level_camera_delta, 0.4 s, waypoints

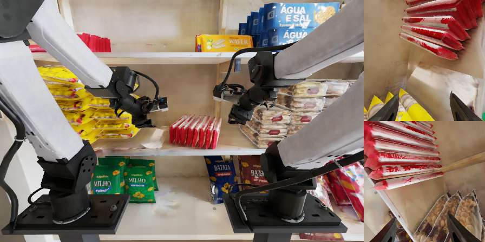R 194 141 560, -18 59 79, 43 -67 60, 65. L -121 169 608, 43 57 70, 12 74 -66, 66. Camera 298, 0 29 96, 100 1 0

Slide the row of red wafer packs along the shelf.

R483526512502483489499 L528503526504528506499
